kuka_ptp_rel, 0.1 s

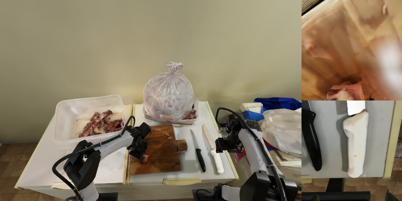R joints -16 76 64 -78 0 -14, 200 -366 152, 1 -1 -100, -2 -100 1, 64. L joints -42 103 69 -54 8 -102, 229 77 62, -5 -13 -99, 87 -49 2, 31. Camera -89 6 886, 68 0 -74, -3 -100 -3

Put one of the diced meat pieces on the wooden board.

R: GRIP(63.7)
L: PTP_REL {A1 0.00, A2 0.10, A3 -0.14, A4 0.20, A5 0.00, A6 0.00}
L: GRIP(0.0)
